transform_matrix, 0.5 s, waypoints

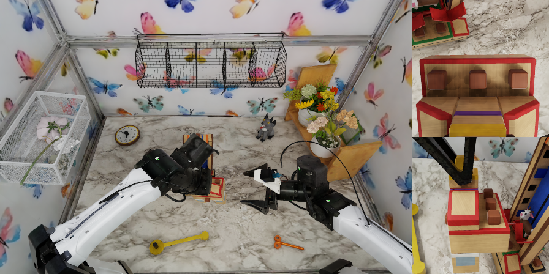R 233 -59 222, 24 92 -30, 97 -20 15, 85. L 234 71 235, 34 -31 -89, -19 -95 26, 30. Camera -120 62 867, 65 0 -76, -1 -100 0
right matrix: -0.082 0.968 0.238 0.233 0.327 -0.199 0.924 -0.059 0.942 0.154 -0.300 0.222; gripper: 0.085
left matrix: 0.921 -0.187 0.341 0.234 -0.077 -0.947 -0.311 0.071 0.381 0.261 -0.887 0.235; gripper: 0.030

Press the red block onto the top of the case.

right matrix: -0.058 0.973 0.223 0.232 0.334 -0.191 0.923 -0.057 0.941 0.128 -0.314 0.219; gripper: 0.086
left matrix: 0.921 -0.229 0.315 0.232 -0.102 -0.923 -0.372 0.057 0.376 0.311 -0.873 0.243; gripper: 0.015
